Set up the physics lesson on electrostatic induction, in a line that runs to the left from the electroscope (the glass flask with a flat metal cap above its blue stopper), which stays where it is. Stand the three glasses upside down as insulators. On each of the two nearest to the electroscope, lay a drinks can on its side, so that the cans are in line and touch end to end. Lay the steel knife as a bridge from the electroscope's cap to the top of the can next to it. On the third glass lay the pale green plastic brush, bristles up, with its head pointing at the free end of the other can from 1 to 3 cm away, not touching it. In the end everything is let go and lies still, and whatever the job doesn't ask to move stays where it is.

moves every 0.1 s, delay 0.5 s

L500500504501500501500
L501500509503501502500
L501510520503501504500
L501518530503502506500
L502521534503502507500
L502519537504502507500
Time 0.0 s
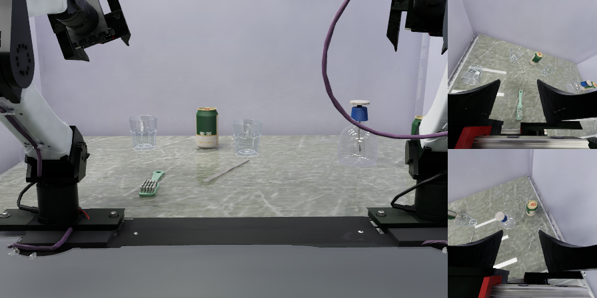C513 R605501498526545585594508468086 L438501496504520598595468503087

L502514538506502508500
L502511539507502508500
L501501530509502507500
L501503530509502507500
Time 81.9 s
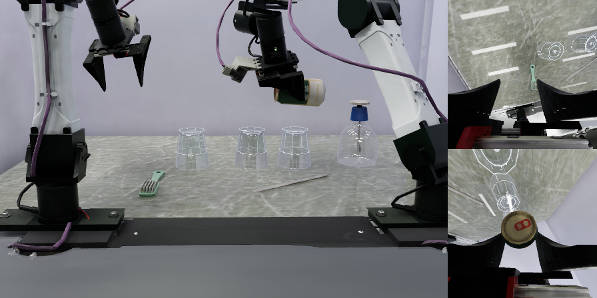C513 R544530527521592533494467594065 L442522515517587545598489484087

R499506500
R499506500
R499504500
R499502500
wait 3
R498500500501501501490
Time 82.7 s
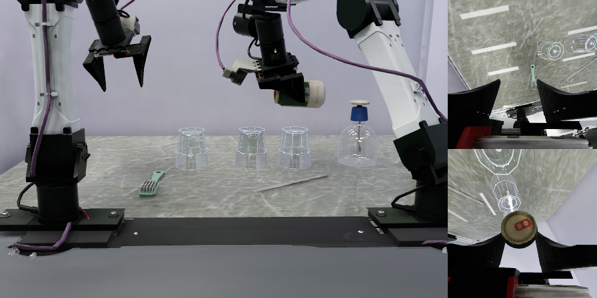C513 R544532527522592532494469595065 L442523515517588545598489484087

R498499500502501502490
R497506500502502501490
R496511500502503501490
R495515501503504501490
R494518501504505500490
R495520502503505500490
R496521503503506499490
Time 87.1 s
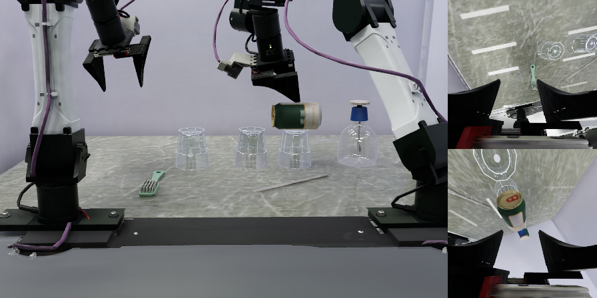C513 R543529526519593531508467594086 L442523515517588545598489484087

R518475532520504524500
R522471533522505525500
R525468533524505525500
R527465534525504525500
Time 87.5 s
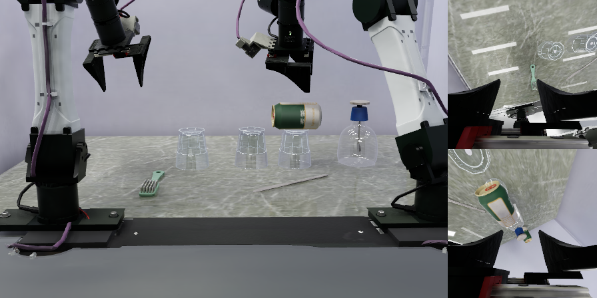C513 R552523532504592539526461588086 L442523515517588545598489484087

R517466528522501521500
R518467526522501520500
R519467524522501520500
R518468519521500518500
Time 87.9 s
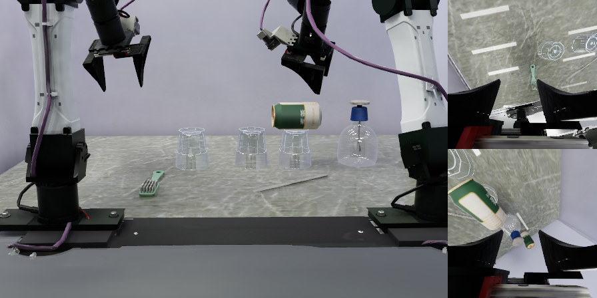C513 R562524538493587548542459581086 L442523515517588545598489484087

R527465518522502519500
R528462517523502519500
R524463515523501518500
R528463513523501517500
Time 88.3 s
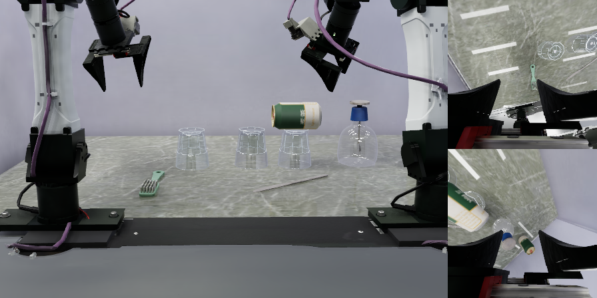C513 R572523543484580558554457573086 L442523515517588545598489484087

R529463511524500517500
R528464509523499516500
R531464505524499516500
R531463503524499516500
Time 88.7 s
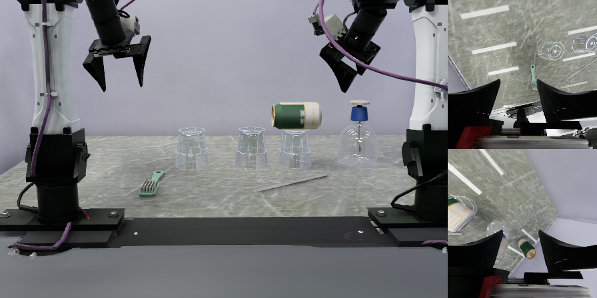C513 R584523546479571567566459563086 L442523515517588545598489484087

R529465500524498515500
R530466497524499514500
R529469494524499513500
R529472491524499512500
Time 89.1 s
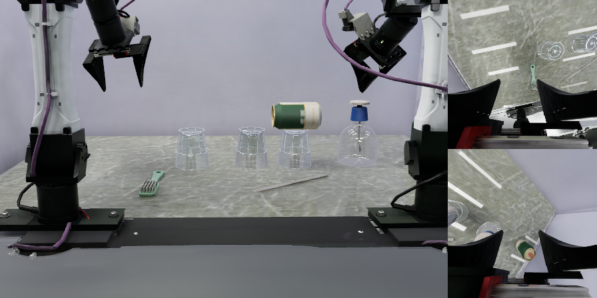C513 R597523546475560576576463554086 L442523515517588545598489484087

R528475488524499511500
R527478486523499510500
R524480485523498509500
R519484483522498507500
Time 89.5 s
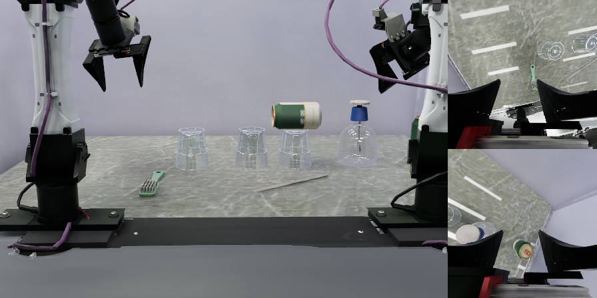C513 R608524544473549583584469545086 L442523515517588545598489484087

R516488481521499506500
R511489484518498504500
R509493483517498503500
R508497482516499503500
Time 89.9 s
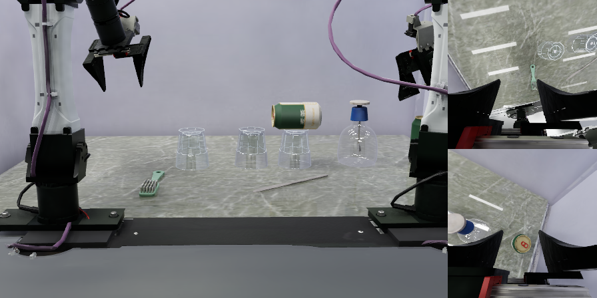C513 R621530537474535590592480534086 L442523515517588545598489484087

R505499484513498502500
R503506482511499503500
R503505482511499502500
R502504482510499501500
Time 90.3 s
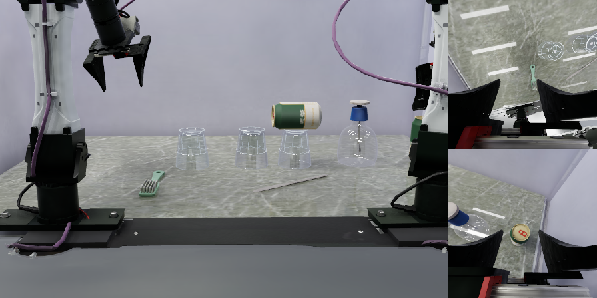C513 R627534530476524594595486527086 L442523515517588545598489484087

R503507482508499501500
R503503485508498500500
R503503485508498499500
R502503486507498499500
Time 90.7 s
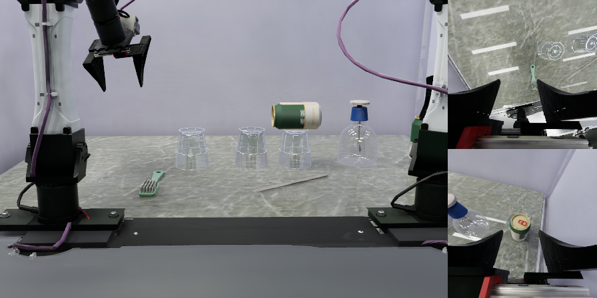C513 R629540524478518596597492523086 L442523515517588545598489484087

R501499489507497498500
R500495493507496497500
R500494495506496497500
R499496495505496498500
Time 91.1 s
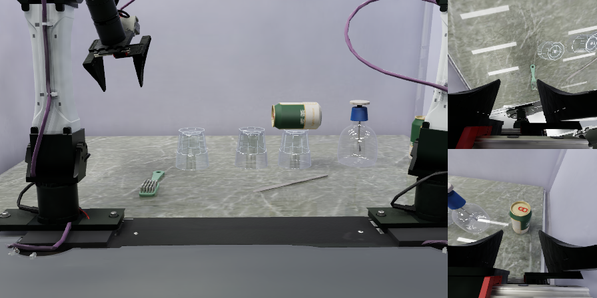C513 R631548517481515597598499519086 L442523515517588545598489484087

R498497494504496498500
R499498494504497498500
R499498494504497498500
R499497495504497497500
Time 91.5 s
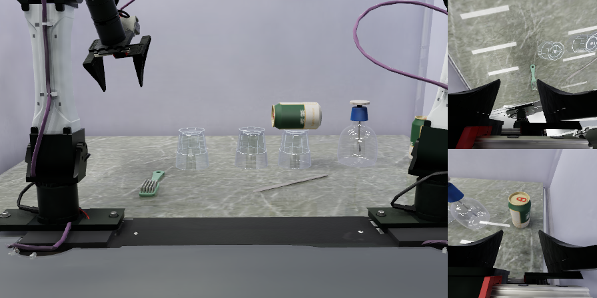C513 R632552514482513597598502518086 L442523515517588545598489484087

R498494497504496497500
R498491499504496496500
R498490499504496496500
R499491499504497496500
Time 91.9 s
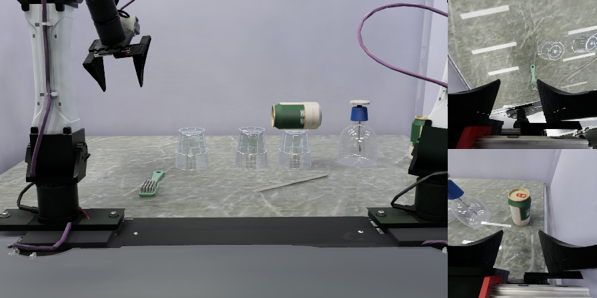C513 R632554513482513598598505518086 L442523515517588545598489484087

R499491500504497496500
R499491500503497496500
R499493500502498497500
R500495500
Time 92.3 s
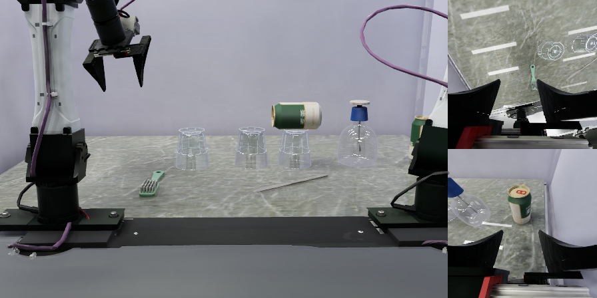C513 R632555512481512597598505518086 L442523515517588545598489484087

R501496500
R502496501
R502496501
R502497501
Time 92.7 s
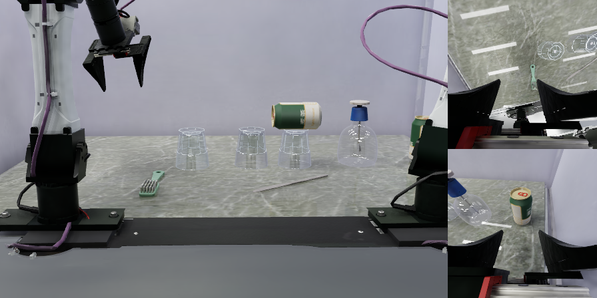C513 R631553512479511597598503521086 L442523515517588545598489484087

R502498501
hold
hold
hold
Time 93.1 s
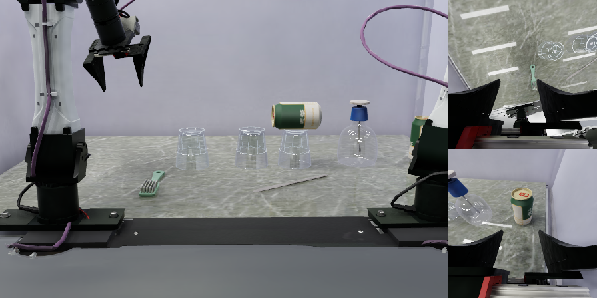C513 R631553512479510597598503521086 L442523515517588545598489484087

R500503506501500501500
R499504511
R497509525504500501500
R494515536506501503500
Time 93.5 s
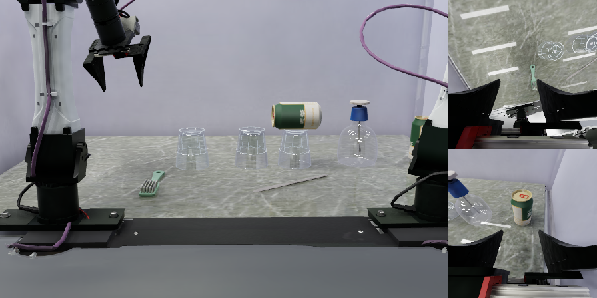C513 R631552512479510597598501521086 L442523515517588545598489484087

R495514531505501503500
R496508530505503503500
R499498529506504501500
R499497533505504500500
